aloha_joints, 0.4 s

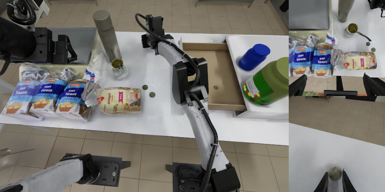R joints 20 164 144 -16 -2 3, 677 47 36, 75 32 -57, 35 -93 -6, 21. L joints 13 78 99 -84 6 11, 277 256 313, 47 0 -88, 2 -100 1, 92. Camera 52 -1 566, 44 6 -90, 8 -100 -3
[0.227, 1.359, 1.733, -1.473, 0.112, 0.186, 1.00, 0.352, 2.854, 2.516, -0.281, -0.031, 0.044, 0.23]

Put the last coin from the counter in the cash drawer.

[0.227, 1.359, 1.733, -1.473, 0.112, 0.186, 1.00, 0.296, 2.585, 2.149, -0.212, -0.070, 0.008, 0.18]
